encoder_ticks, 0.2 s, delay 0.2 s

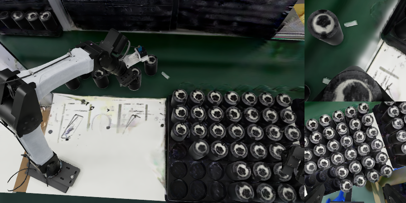R joints -13 75 97 -83 -6 -12, 272 -371 306, 49 0 -87, 1 -100 0, 95. L joints -13 109 86 -41 14 21, 436 182 113, 35 -34 -87, -63 -78 5, 60. Camera 70 -52 801, 38 16 -91, 38 -92 0
1904,2907,3152,1100,1977,1909,95,1897,3290,3028,1577,2213,2290,60

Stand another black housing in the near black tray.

1904,2907,3152,1100,1977,1909,95,1780,3170,2929,1628,2123,2152,19
